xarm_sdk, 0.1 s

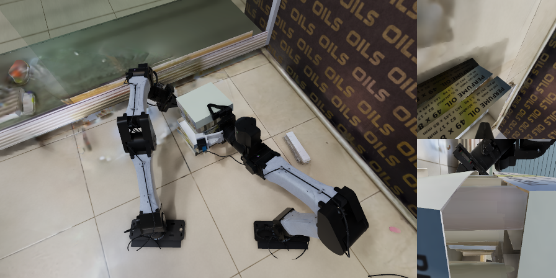R 343 34 260, 78 59 -21, 17 13 98, 87. L 489 162 129, 10 -75 -65, 48 -54 69, 0. Camera -112 46 927, 48 0 -88, 1 -100 1
right.set_servo_cartesian([342.8, 33.6, 259.6, 102.0, 0.0, 127.2])
right.set_gripper_position(781)
left.set_servo_cartesian([489.1, 162.2, 128.9, 133.2, 17.7, 23.6])
left.set_gripper_position(0)

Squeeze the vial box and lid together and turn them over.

right.set_servo_cartesian([344.6, 33.8, 302.3, 93.0, 0.1, 126.8])
right.set_gripper_position(749)
left.set_servo_cartesian([489.2, 162.3, 129.0, 133.1, 17.8, 23.5])
left.set_gripper_position(3)
